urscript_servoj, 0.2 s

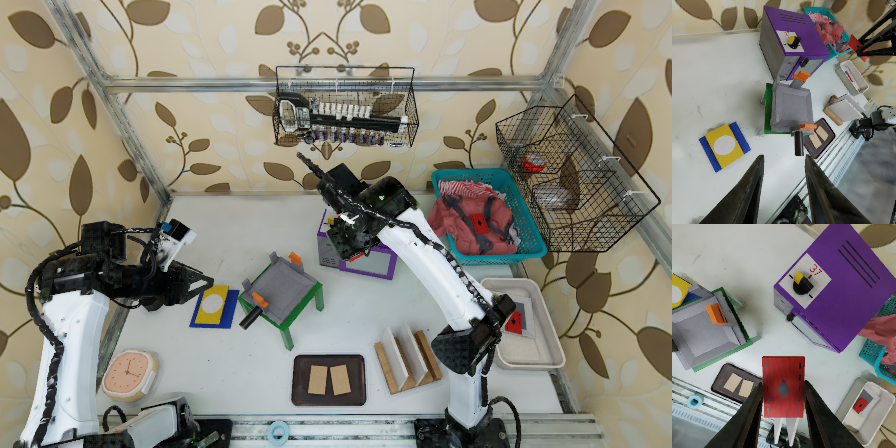R joints 41 110 132 -91 9 10, 321 -64 287, 37 12 -92, 49 -87 9, 39. L joints 13 66 77 -79 44 32, 242 240 283, 41 -61 -67, -56 -75 34, 40. Camera -123 -40 907, 63 1 -78, 0 -100 -1
servoj([0.7125, 1.9222, 2.3004, -1.5904, 0.1589, 0.1667]) # right
rq_move(150) # right
servoj([0.2223, 1.1562, 1.3436, -1.3855, 0.7686, 0.5566]) # left
rq_move(147) # left

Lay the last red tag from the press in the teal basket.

servoj([0.5373, 1.9111, 2.2625, -1.5361, 0.1804, 0.1757]) # right
rq_move(185) # right
